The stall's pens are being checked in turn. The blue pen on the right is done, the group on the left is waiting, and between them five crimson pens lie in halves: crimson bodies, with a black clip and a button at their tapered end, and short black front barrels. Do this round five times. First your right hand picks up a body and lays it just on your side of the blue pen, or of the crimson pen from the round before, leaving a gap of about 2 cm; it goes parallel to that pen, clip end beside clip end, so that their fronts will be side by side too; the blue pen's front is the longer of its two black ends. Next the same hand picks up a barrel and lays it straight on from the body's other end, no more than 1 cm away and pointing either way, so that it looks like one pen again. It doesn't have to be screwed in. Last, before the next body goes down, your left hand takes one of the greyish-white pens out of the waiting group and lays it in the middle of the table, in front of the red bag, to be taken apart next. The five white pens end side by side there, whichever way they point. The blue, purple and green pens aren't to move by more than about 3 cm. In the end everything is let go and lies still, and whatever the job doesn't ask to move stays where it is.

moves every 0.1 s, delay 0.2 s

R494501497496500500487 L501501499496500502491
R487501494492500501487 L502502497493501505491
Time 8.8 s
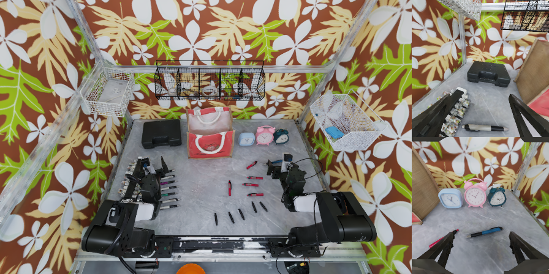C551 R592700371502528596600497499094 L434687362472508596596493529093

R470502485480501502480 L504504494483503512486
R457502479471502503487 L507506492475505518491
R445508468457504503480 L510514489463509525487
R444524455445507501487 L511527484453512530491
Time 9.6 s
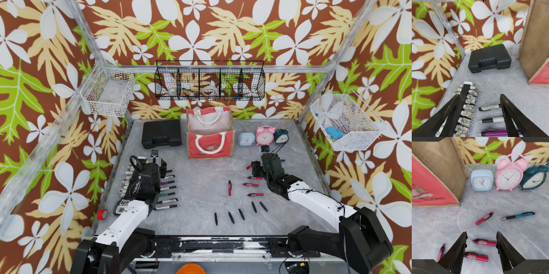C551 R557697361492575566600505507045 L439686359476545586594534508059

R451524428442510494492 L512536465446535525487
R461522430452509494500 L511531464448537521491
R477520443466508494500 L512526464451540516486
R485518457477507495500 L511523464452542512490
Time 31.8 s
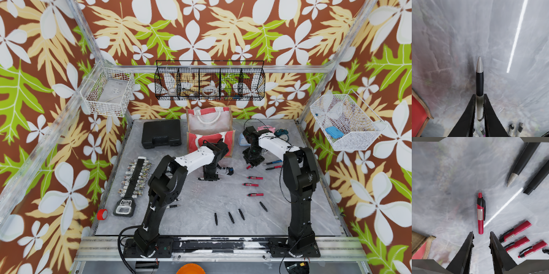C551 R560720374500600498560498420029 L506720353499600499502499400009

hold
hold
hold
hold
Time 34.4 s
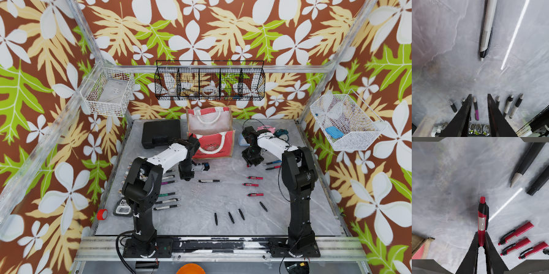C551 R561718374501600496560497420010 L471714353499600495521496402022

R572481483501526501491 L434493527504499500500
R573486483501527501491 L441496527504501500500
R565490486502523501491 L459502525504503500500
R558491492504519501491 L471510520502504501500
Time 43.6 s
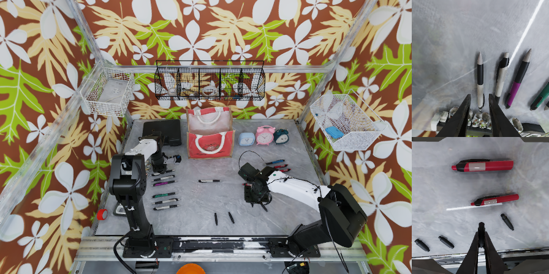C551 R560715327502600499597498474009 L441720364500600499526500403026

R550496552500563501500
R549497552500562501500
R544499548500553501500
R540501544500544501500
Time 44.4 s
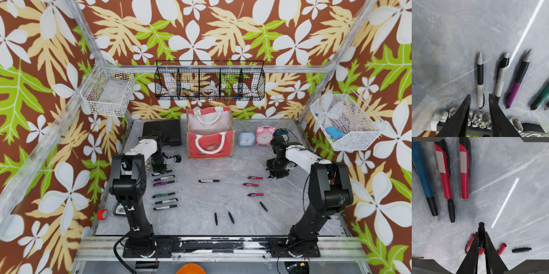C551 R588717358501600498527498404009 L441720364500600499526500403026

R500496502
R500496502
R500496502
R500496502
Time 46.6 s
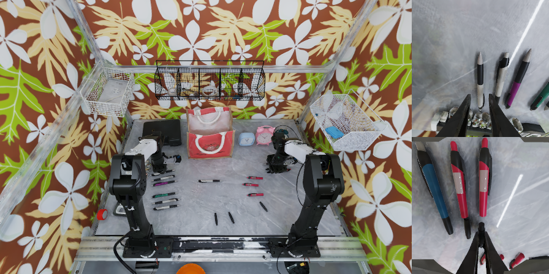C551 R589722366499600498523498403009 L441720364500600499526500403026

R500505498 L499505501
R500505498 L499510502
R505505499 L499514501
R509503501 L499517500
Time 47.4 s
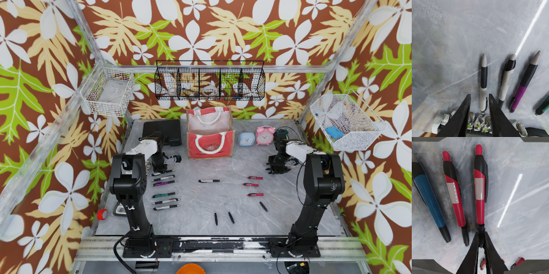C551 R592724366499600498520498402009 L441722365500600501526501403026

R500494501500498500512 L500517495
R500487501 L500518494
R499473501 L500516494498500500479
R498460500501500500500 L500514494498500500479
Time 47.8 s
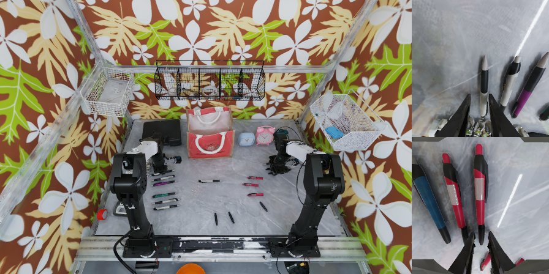C551 R592724366499600497521497402025 L441724365500600502526502403026

R487457494501503500500 L499504495498500500490
R477459485501507500500 L499496495
R458469471501513500505 L500479494
R443479462501518499505 L501461496
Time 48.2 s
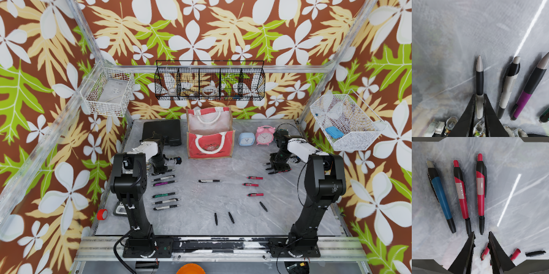C551 R590716365499600497518497402025 L441725365500600501526501403010

R439491456499520499500 L511456491499501500490
R444497459500521499500 L521457484500503500490
R462503472501519499500 L540474470498505500491
R475507482502515500500 L557489462497507500491
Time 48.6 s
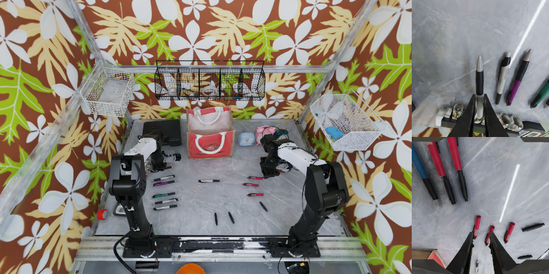C551 R571714353499600496508496400029 L442714365500600502526502403010

R488508495504511500500 L567499459496508500491
R494509501505507500500 L569502461497507501491
R496506503504504500500 L570500469498505500491
R496504503504502500500 L570499472499504500491
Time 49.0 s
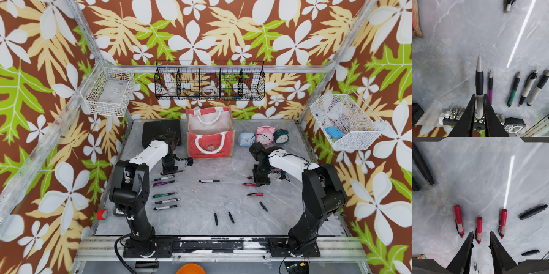C551 R565718347500600495496495400029 L463711355500600500513500401010

R497501503 L571499478500503500491
L573499484500503500491
R499499500 L569506490499502501491
R499498499 L562512491498501502491
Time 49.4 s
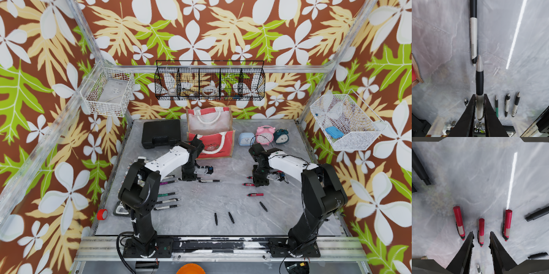C551 R565719348499600497494497400029 L488709348501600502503502400010

R499498498 L543517493497499502491
R499498498 L528520494498498502491
R501498499 L512521495498497502491
R502498500 L506521498
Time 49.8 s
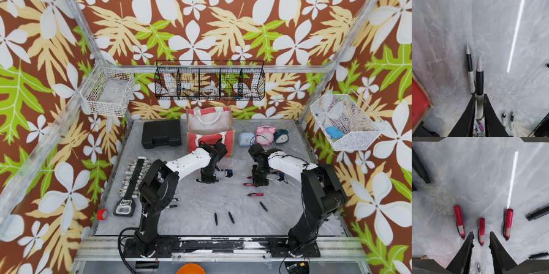C551 R564719348499600498494498400029 L506713347500600500499500400010

R502498500 L504518500
R501498500 L503516499
R501498500 L501515497
R500497500 L500513496
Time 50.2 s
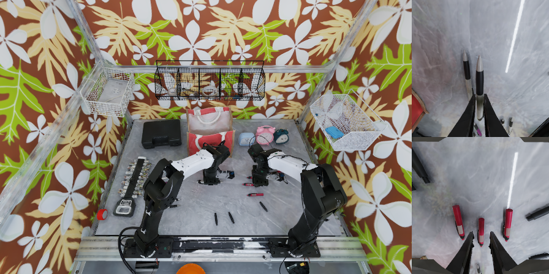C551 R564720348500600498494498400029 L507716347500600500501500400010

R500498500 L499512496
L499511495
L499511495
L499511495
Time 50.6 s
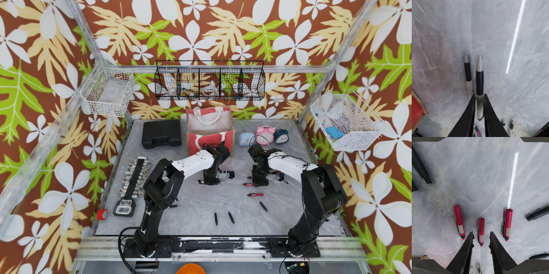C551 R564719348500600499494499400029 L507717347500600501502501400010

L499509496
L501506497
L501502498
hold
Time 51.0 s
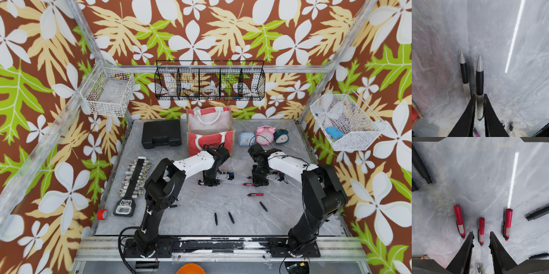C551 R564719348500600499494499400029 L506719346499600499502499400010

hold
hold
hold
R500506501 L500504502
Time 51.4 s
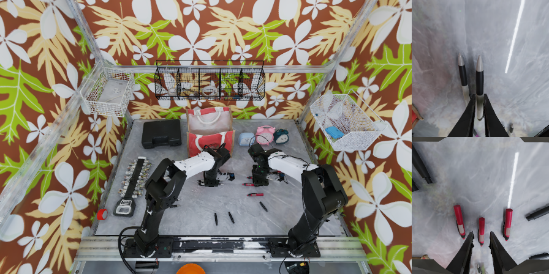C551 R564719348500600498494498400029 L507720346499600499502499400010

R500512502 L500509503
R500515501 L500513502
R500517503 L499515502
R499516503 L498512501
R499516504 L499509501
R499515504 L499505502501500500514
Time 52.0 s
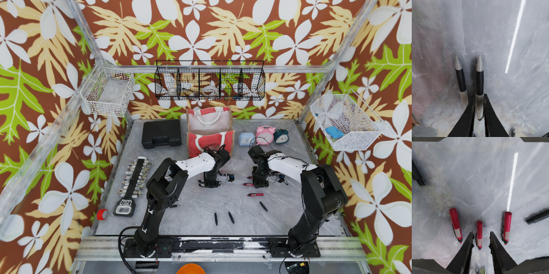C551 R565722347500600498494498400029 L507723346499600499502499400010

R499514504 L500503502501500500514
R499514504 L499495502501500500512
R499514504 L499489502
R500513503500500500477 L498475502
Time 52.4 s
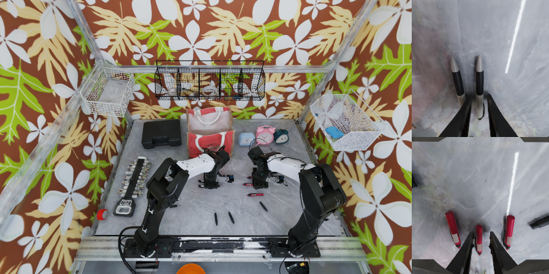C551 R565724347500600498494498400029 L506724346499600499502499400022

R500512503499500500477 L498460503
R500502503499500500489 L485456506502498499500
R500494502 L472456508502497499500
R500477503499499500500 L447466509501495499500
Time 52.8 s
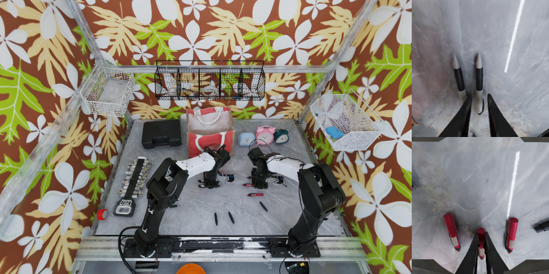C551 R565725347500600499494499400010 L507720346498600498502498400022

R500460504 L426479512500493500500
R503456507501489501490 L412489511499492501500
R507460505500481501490 L412491513501493500500
R515478502498464500491 L415490515502495499500
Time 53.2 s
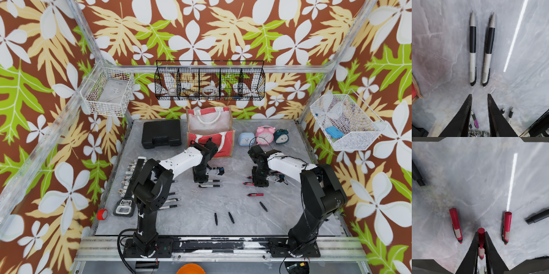C551 R564716348499600500496500400010 L486713349498600498513498401022

R520491502497452499491 L416490518504496499500
R523497505498440499491 L423494518504498499500
R522497509500433500491 L430498515504500499500
R522497511501429501491 L450503511503504499500
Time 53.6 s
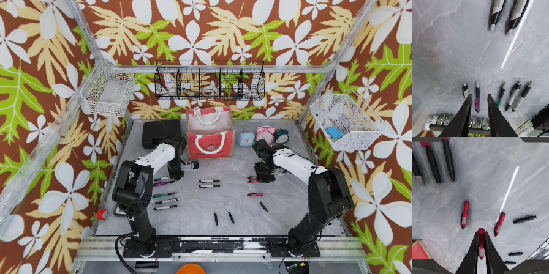C551 R570712348501600497532497405010 L457713353499600497527497404022

R522497512501427502491 L465507509503505499500
R523497513501426502491 L483510506503506500500
R522497514501425502491 L493514503502506500500
R521497515502425502491 L498513502501504500500
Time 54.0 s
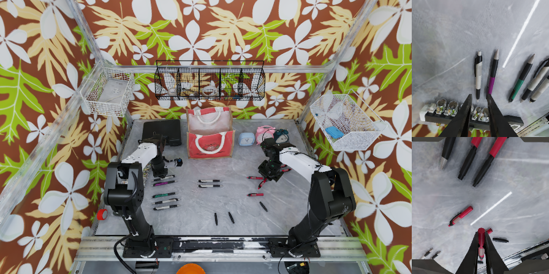C551 R578712349501600496583497445010 L444715355500600499528499404022

R521497516502425502491 L498510503501503500500
R522499516501425502491 L498505504
R522499517501425502491 L498502503
R522501517501424502491 L498501501
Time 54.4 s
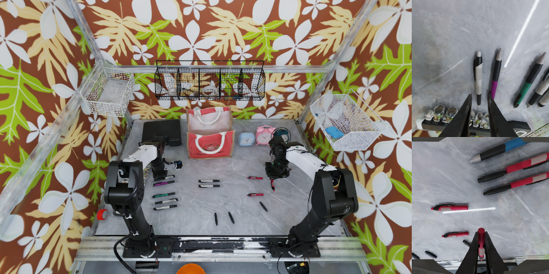C551 R585711351502600497599499510010 L444719355500600499525499403022

R522502515500424501491 L498501500
R522503515500424501491 L498501499
R522502515500425502491 L498501499
R522502515500426502491 L498500500
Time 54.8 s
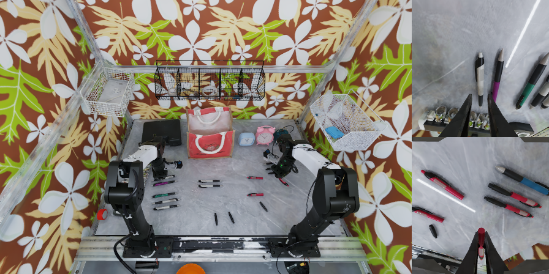C551 R593710354502600499570499572010 L444719356500600500524500403022

R522502514500427502491 L498500500
R520506513500437502491
R518509512499446502491
R513515511499462502491
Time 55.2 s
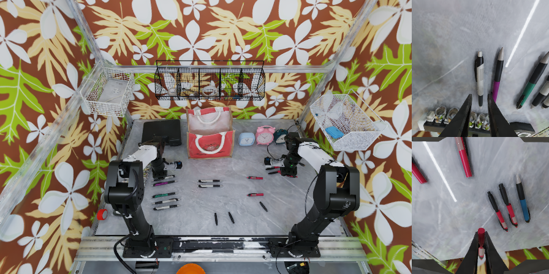C551 R601710357503600500511500599010 L443719356500600500524500403022

R509519511500475502491
R505520511502485502491
R503522510502492502491
R502521507501496503491
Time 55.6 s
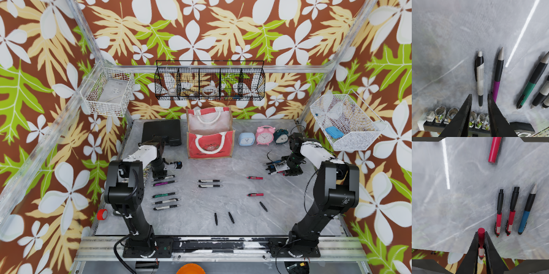C551 R604713359503600499481501598010 L443719356500600500524500403022

R502519506500498503491
R501514506500498503491
R500511505
R499509504
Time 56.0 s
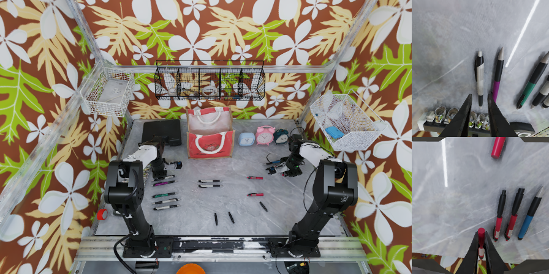C551 R605717359503600500478501598010 L443719356500600500524500403022

R499509503
R499509503
R499508502
R499504502
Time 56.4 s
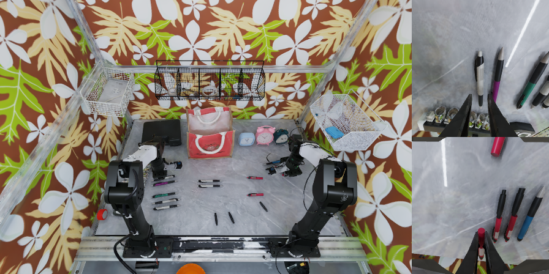C551 R605718360502600499477501597010 L443719356500600500524500403022

R498501502
hold
hold
hold
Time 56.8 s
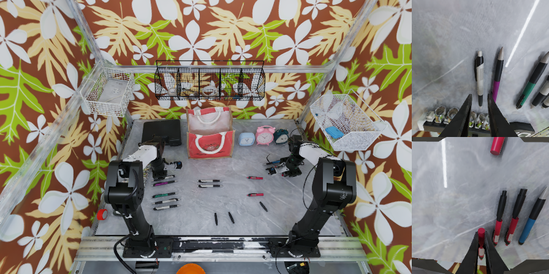C551 R605719360500600499477501597010 L443719355500600499524499403022

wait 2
R496505501
R492511502
R493515501
R494515500
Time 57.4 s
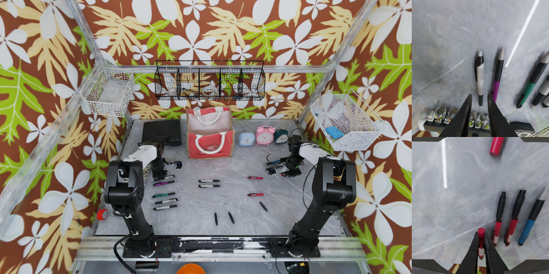C551 R604720361500600500477500597010 L443719356500600500524500403022

R496512499
R497508500
R497506499501500499515
R497504500501500499515
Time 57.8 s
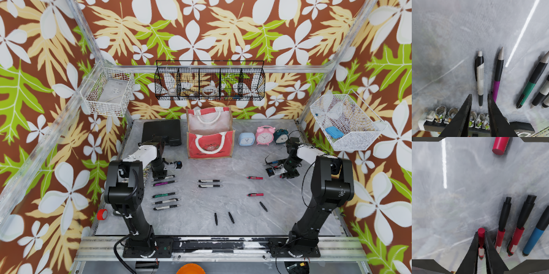C551 R604724360500600499477501597010 L443719356500600500524500403022

R497496500501501499512
R497488500
R496473499
R496458498500502499500
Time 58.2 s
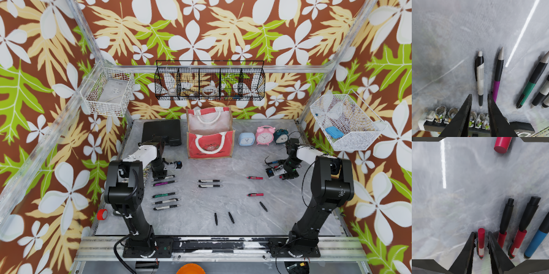C551 R604725360500600499477501597023 L443719356500600500524500403022

R490453492501510499500
R484455483502518499500
R472471464500533499500
R464484450498545500500
